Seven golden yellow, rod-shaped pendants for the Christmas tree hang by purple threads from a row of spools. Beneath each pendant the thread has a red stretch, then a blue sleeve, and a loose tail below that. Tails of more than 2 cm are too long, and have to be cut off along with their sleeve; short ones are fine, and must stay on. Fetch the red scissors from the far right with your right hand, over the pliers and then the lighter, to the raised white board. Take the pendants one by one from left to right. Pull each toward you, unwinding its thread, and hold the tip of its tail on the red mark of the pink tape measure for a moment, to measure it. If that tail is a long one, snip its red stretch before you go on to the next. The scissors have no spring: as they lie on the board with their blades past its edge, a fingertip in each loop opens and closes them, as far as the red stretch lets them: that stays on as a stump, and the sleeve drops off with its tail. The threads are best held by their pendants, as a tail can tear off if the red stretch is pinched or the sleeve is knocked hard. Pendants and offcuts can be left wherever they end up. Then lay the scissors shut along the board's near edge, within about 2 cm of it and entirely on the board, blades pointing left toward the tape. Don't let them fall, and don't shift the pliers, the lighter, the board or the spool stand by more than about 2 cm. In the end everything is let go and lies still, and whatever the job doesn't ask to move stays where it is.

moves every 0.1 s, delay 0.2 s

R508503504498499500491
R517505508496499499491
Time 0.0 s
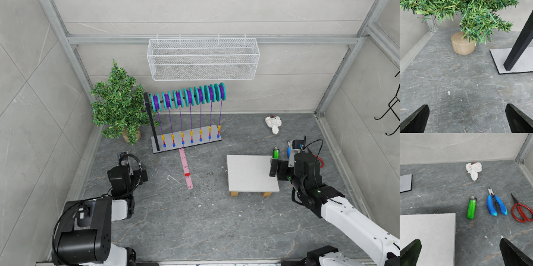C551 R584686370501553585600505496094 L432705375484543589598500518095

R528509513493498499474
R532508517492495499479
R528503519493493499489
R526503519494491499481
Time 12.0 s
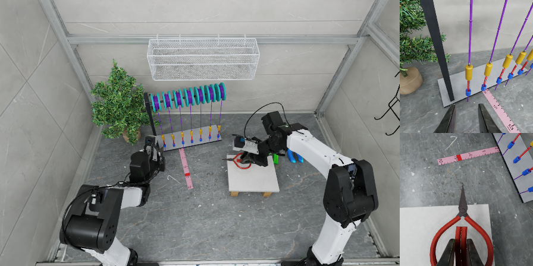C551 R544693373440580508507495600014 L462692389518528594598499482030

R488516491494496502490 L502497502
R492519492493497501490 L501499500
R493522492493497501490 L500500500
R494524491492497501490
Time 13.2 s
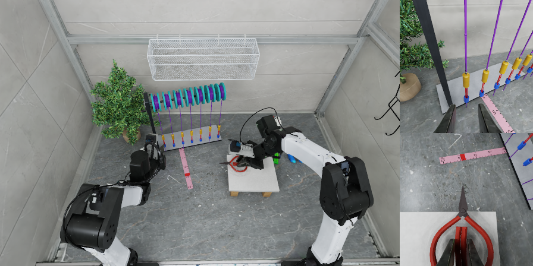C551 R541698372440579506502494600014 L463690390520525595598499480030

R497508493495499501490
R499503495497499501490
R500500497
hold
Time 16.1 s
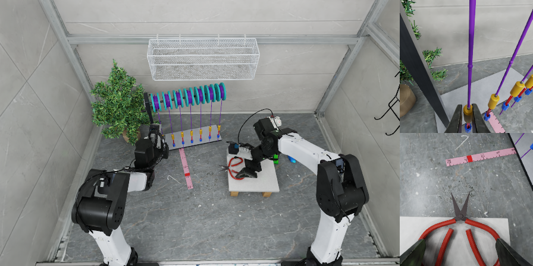C551 R539700370438578500500500600084 L465690402520525595598499480014

R502503499 L500501500500500500494
R501502499
R501502499
R501502499
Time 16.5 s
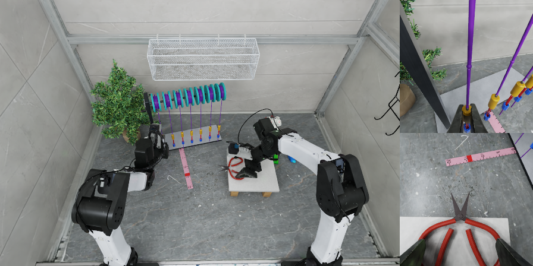C551 R539701370438578500501500600084 L465690402520526595598499480011

R501502499 L508501493500501500500
R501502499 L516503485500502500500
L525505475500504500500
L528506467500503500500
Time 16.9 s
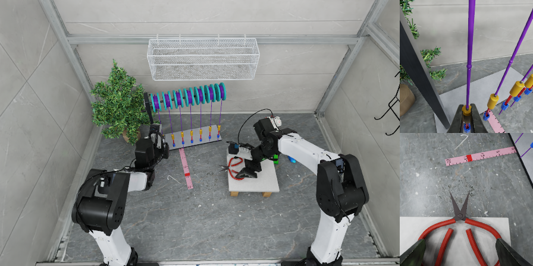C551 R539701370438578500501500600084 L466690402521526594598499479011

L527502465501502500500
L515495476
L514493477504500499500
L515495475503500499500
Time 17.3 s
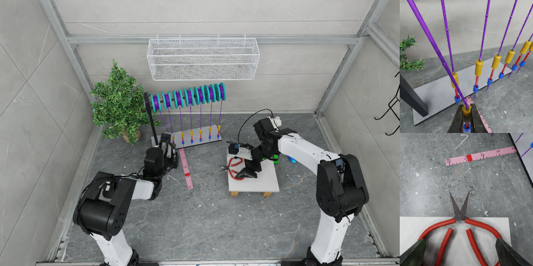C551 R539701370438578500501500600084 L478695393528529592596498471011

L518497471503500499500
L518496474503501499500
L512497479502500499500
L507498483
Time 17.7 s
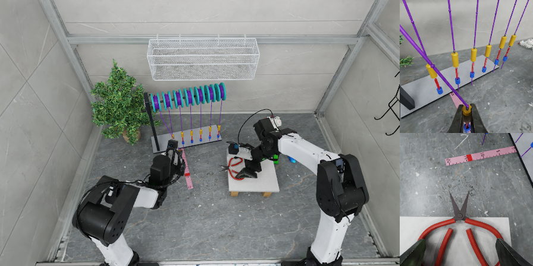C551 R539701370438578500501500600084 L484695386530528591595498469011

L506497484502499500500
L505497486
L502496488
L499498492
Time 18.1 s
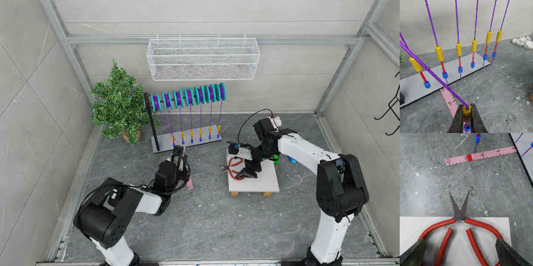C551 R539701370438578500501500600084 L490697381533528590594498466011

L497500494503499499500
L497502495503499499500
L497505495
L497507496
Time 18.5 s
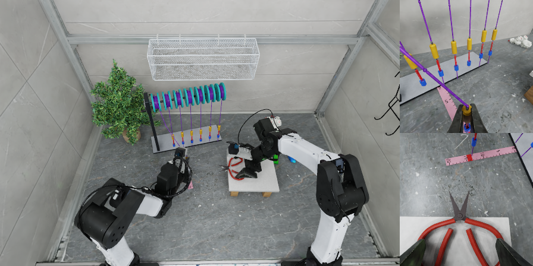C551 R539701370438578500501500600084 L491697379533527590594499466011

L498506495
L497504496
L497502495
L497502495
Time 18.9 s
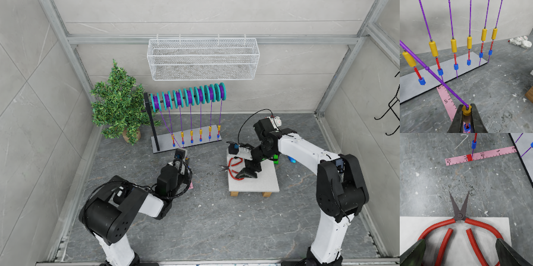C551 R539701370438578500501500600084 L491698379533526591594498466011

L497502495
L497502496
L497502497
L498500498
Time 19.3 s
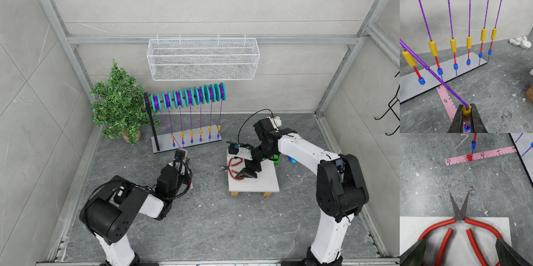C551 R539701370438578500501500600084 L491698379533525591594498466011

hold
hold
hold
hold
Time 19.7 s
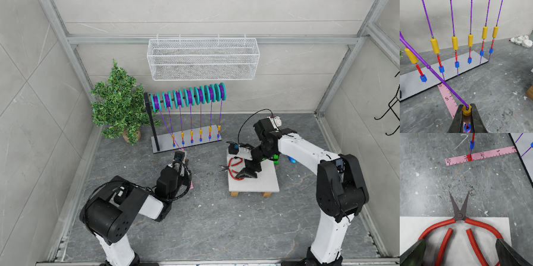C551 R539701370438578500501500600084 L491699378532526591594499467011

L505489499
L510480497
L524479494
L534481493
L539488493
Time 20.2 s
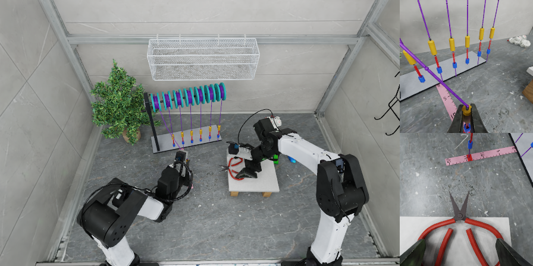C551 R539701370438578500501500600084 L493697376533525591594499466011

L523496496498497500500
L523501496497496501500
L527504496496496502500
L537502494497498501500
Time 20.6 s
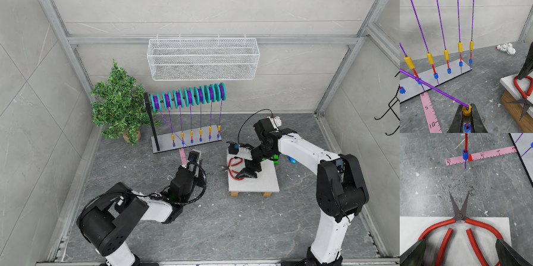C551 R539701370438578500501500600084 L505691373535523591594498465011

L527504496497498501500
L522508499496498502500
L519508501497497503500
L523505502498498502500
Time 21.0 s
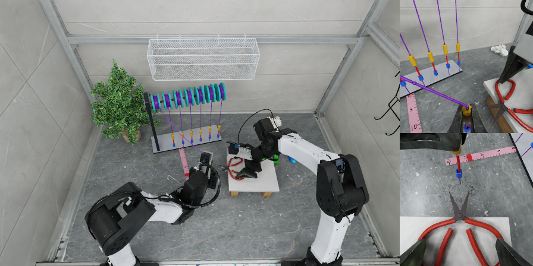C551 R539701370438578500501500600084 L515690371535523591594497465011

L520504501
L516505502
L514505503498500502500
L514505503498500502500
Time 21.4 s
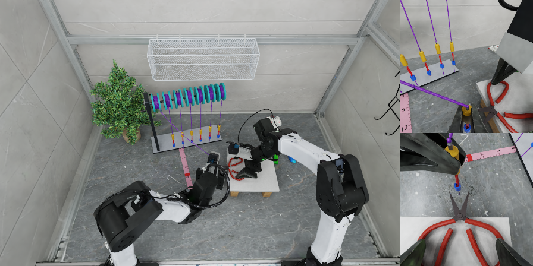C551 R539701370438579500501500600084 L520690370533523592594498467011

L514505502498501502500
L514505502
L514506502498501502500
L513506501498501502500
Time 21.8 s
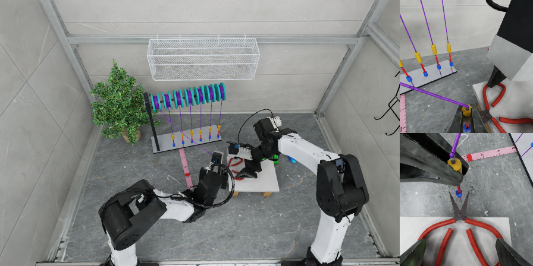C551 R539701370438579500501500600084 L523690371532523592595498468011

R500500500500500500493 L511507500497501502500
R500500500500500500493 L509507499497502502500
R499499501501499500485 L509507499497503502500
R498498501500500501489 L509507499498503502500
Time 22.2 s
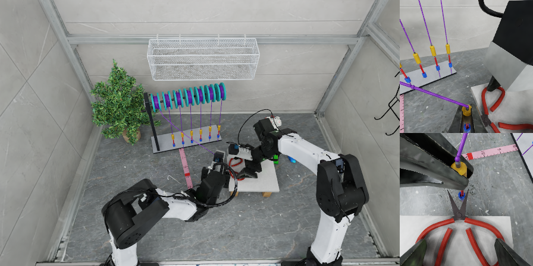C551 R539701370439579500501501600081 L525690372530523592595498469011

R499498501500500501482 L509506499498503502500
R498498501500500501487 L508506498498503502500
R498498501500500501481 L507505497498503502500
R498498501500500501487 L506505497498503502500
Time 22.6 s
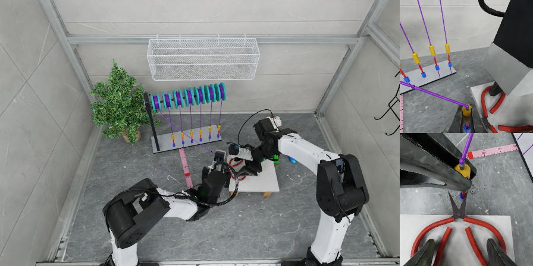C551 R540701370439579500500500600059 L525690372530524592595498470011

R498498501500500501480 L505505497499503501500
R498498502501500501486
R498498502501500501479 L498497502
R498499503501500501484 L498497502
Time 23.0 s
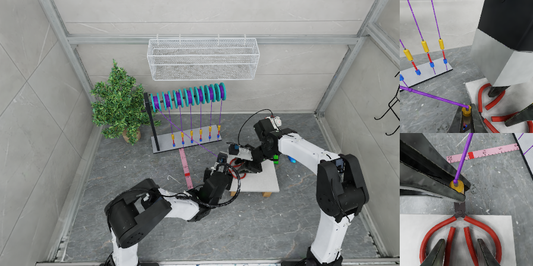C551 R540701369439579499500501600035 L527692371532527591594499467011

R498499503501500501486 L498497502
R498499503501500501486 L499497502
R498498503501500501486 L499497502
R498499503 L499497502
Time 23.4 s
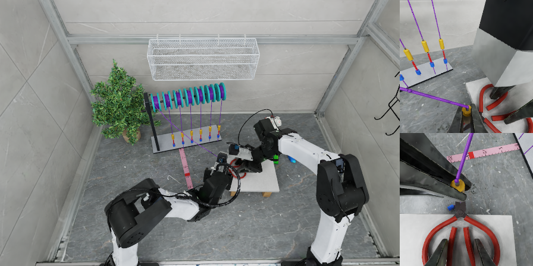C551 R540701369439579499500501600031 L527692371532527591594499467011

R498499503 L499497502
R498499502 L499497501
R498499502 L499497501
R499499502 L499497500
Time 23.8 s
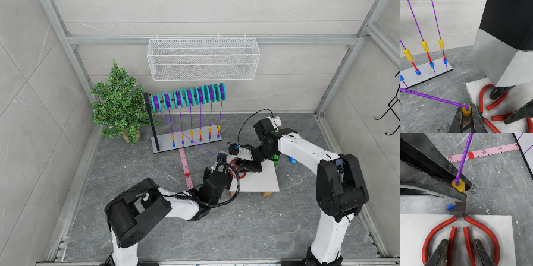C551 R540701370439579499501501600031 L527692371532527591594499467011

R499499502 L499498500
R499499501 L499498500
R499499501 L499498500
L500498500
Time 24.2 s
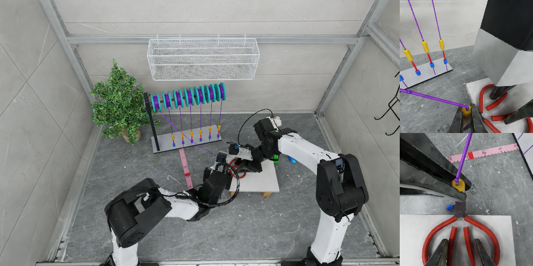C551 R540701370439579499501501600031 L527692371532526591594499467011

L500498500
L500498500
L500498500
hold
R500499500501500500514
R499499500501500500514
R500499500500500500527 L490499500
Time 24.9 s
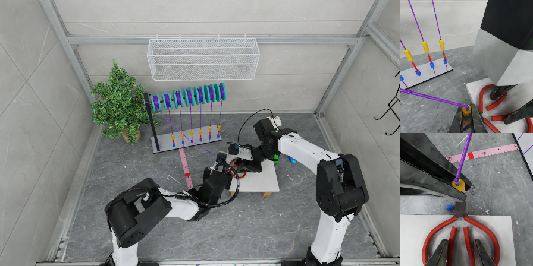C551 R539701370439579499501501600032 L527692371533526591594499467011

R500499499500500500517 L480502498
R501499499500500500523 L466504498
R501499499501500500515 L456500499
R501499499500500499508 L457495502
